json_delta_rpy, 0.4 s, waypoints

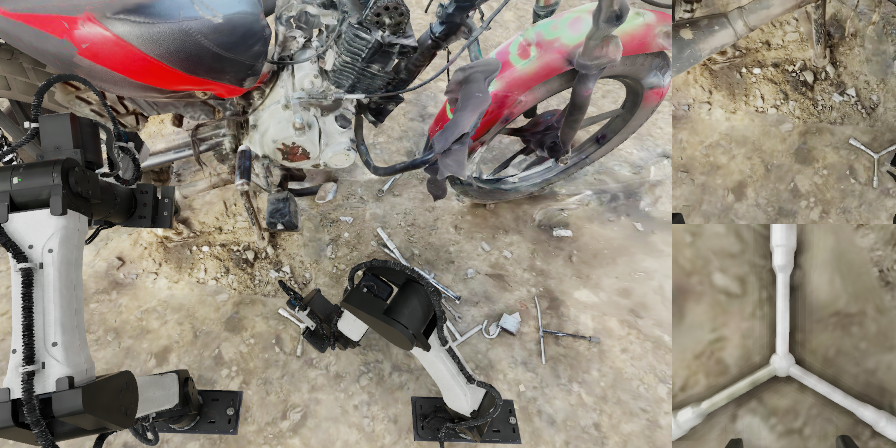R 217 42 45, 24 37 -90, 84 -54 1, 41. L 282 321 490, 48 -2 -88, -1 -100 2, 94. Camera -84 -5 1048, 53 0 -85, 3 -100 2

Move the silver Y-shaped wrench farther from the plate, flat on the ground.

{"right": {"position": {"x": 11.1, "y": 32.3, "z": 10.0}, "rotation": {"roll": 5.6, "pitch": -3.0, "yaw": 0.9}}, "left": {"position": {"x": -0.1, "y": -0.1, "z": 0.2}}}
